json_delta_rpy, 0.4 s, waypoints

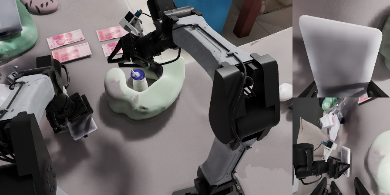R 364 -4 232, 20 81 -55, 25 -59 -77, 47. L 293 144 82, 13 -18 -98, 26 -94 21, 76. Camera -111 27 721, 56 -14 -82, -24 -97 0

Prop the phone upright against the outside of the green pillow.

{"right": {"position": {"x": 0.0, "y": 0.1, "z": 0.0}, "grip": 0.49}, "left": {"position": {"x": 33.3, "y": -56.0, "z": 74.8}, "rotation": {"roll": -7.5, "pitch": -21.4, "yaw": -31.1}, "grip": 0.37}}
